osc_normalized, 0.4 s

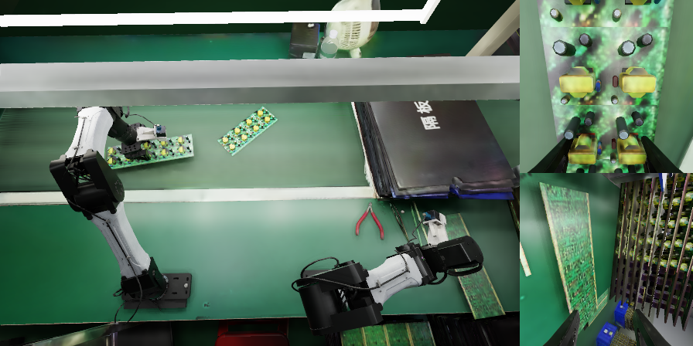R 66 -583 135, 13 -86 -50, 3 -50 87, 51. L 443 351 60, 4 -17 -98, -99 -16 -1, 66. Camera 0 -38 859, 40 -1 -92, -2 -100 0

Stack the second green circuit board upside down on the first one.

[0.018, 0.150, 0.139, 0.141, -0.137, 0.043, -0.10, -0.048, -0.172, 0.241, -0.123, -0.081, 0.086, 0.47]
